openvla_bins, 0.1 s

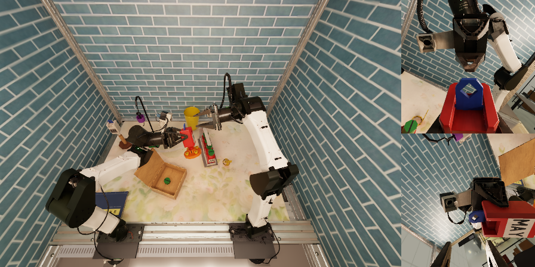R -13 -51 560, -97 21 14, 24 92 31, 43. L -63 7 585, 99 -13 -10, -5 33 -94, 46. Camera 801, 1 -64 -77

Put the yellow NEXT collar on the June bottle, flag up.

131 131 130 133 133 125 176 123 124 120 127 123 125 95
